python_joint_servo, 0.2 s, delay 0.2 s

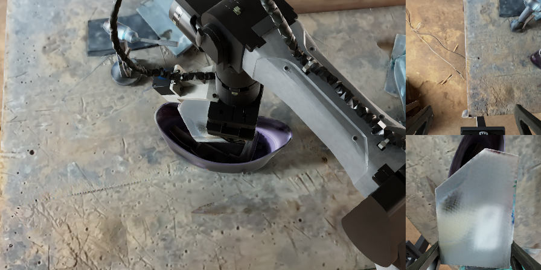R joints 35 121 124 -91 3 -40, 335 -58 171, 5 -2 -100, 96 -26 5, 75. L joints 14 78 99 -85 6 12, 278 330 298, 45 0 -89, 0 -100 0, 93. Camera 2 1 859, 40 -1 -92, -7 -100 -2
right.servo_j([0.605, 2.106, 2.156, -1.595, 0.045, -0.702])
right.gripper.move(0.075)
left.servo_j([0.236, 1.369, 1.733, -1.479, 0.102, 0.207])
left.gripper.move(0.093)

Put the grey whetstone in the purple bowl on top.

right.servo_j([0.601, 2.148, 2.117, -1.564, 0.048, -0.715])
right.gripper.move(0.034)
